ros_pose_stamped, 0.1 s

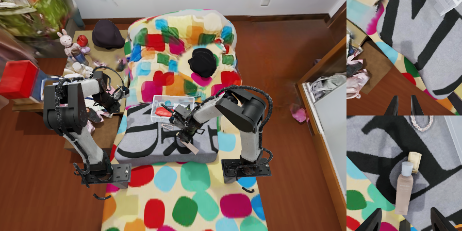R 195 -60 95, 5 12 -99, 80 -60 -3, 62. L 326 300 174, 12 -16 -98, -77 -64 1, 16. Camera -174 21 996, 48 -2 -88, -4 -100 0
right_pose: {position: {x: 0.1953, y: -0.0604, z: 0.0954}, orientation: {x: -0.892, y: -0.447, z: -0.050, w: 0.040}}
right_gripper: {position: 0.0622}
left_pose: {position: {x: 0.3258, y: 0.2999, z: 0.1742}, orientation: {x: 0.901, y: -0.422, z: 0.086, w: 0.047}}
left_gripper: {position: 0.0163}

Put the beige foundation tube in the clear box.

right_pose: {position: {x: 0.1954, y: -0.0592, z: 0.0855}, orientation: {x: -0.906, y: -0.412, z: -0.085, w: 0.044}}
left_pose: {position: {x: 0.3257, y: 0.2999, z: 0.1743}, orientation: {x: 0.901, y: -0.422, z: 0.086, w: 0.047}}
left_gripper: {position: 0.0164}
